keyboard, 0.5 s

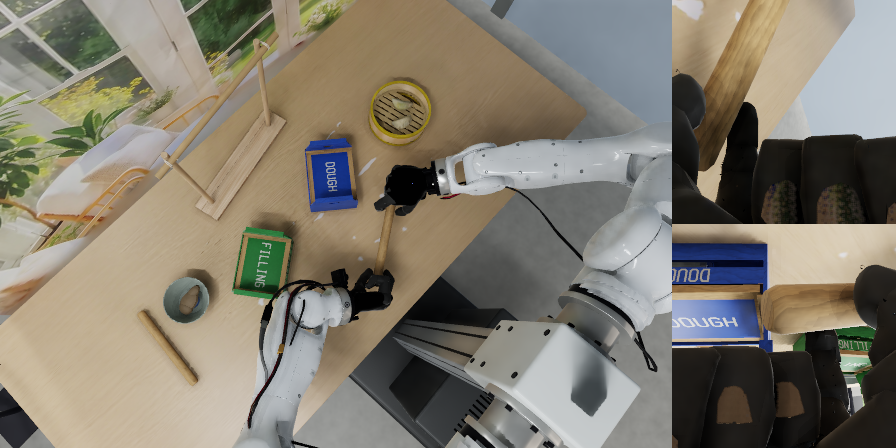R 142 1015 238, -17 79 -58, 95 -3 -31, 19, tips -2 -136 176, 2 -177 180, 3 -140 115, 13 -136 104, 23 -130 90. L 117 1051 88, 10 73 67, 99 -4 -10, 19, tips -24 137 181, -23 178 184, -9 137 114, 2 136 103, 13 133 91. Camera 1130, 1 98 20, 100 -1 0

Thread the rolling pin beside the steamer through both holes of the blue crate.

R> z11 thumb -3 3 1 index -2 -3 1 L> x19
